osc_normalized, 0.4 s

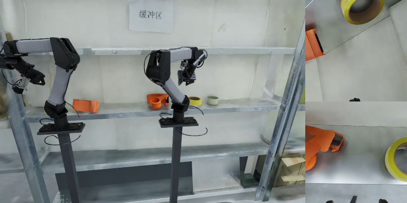R 174 -379 187, 64 6 -76, 2 -100 -5, 46. L 156 436 213, 69 -16 -71, 49 82 30, 0. Camera -841 -55 435, 94 -12 -33, -13 -99 0

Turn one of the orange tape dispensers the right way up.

[0.012, 0.289, 0.007, 0.063, 0.003, 0.052, 0.00, 0.032, -0.261, -0.048, 0.170, 0.054, -0.245, 1.00]
